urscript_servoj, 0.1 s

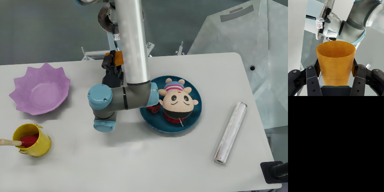R joints 124 -134 -90 -133 105 70, 306 129 97, -94 -34 -5, 7 -34 94, 60. Camera 792 470 887, -42 -18 -89, -41 91 1
servoj([2.1714, -2.3388, -1.5749, -2.3174, 1.8271, 1.2285])
rq_move(80)

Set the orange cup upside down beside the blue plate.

servoj([2.1634, -2.3865, -1.4728, -2.3627, 1.8964, 1.1374])
rq_move(198)
